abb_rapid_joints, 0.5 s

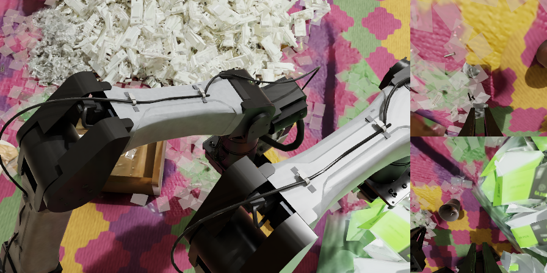R joints -36 99 92 -85 0 -1, 245 -313 182, -2 2 -100, -57 -82 0, 9. L joints -43 115 84 -60 0 -10, 269 -123 54, -1 0 -100, -56 -83 0, 12. Camera -86 -175 870, 45 13 -88, 28 -96 0
T_ROB_R: MoveAbsJ [-36.3,98.5,92.2,-85.0,-0.3,-1.4], vmax, fine, tool0;
T_ROB_R: g_MoveTo 8.9;
T_ROB_L: MoveAbsJ [-43.1,115.1,84.5,-59.9,0.0,-9.6], vmax, fine, tool0;
T_ROB_L: g_MoveTo 12.0;

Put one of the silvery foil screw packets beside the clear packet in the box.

T_ROB_R: g_MoveTo 8.4;
T_ROB_L: MoveAbsJ [-28.3,96.8,71.4,-63.6,-0.1,1.7], vmax, fine, tool0;
T_ROB_L: g_MoveTo 0.0;
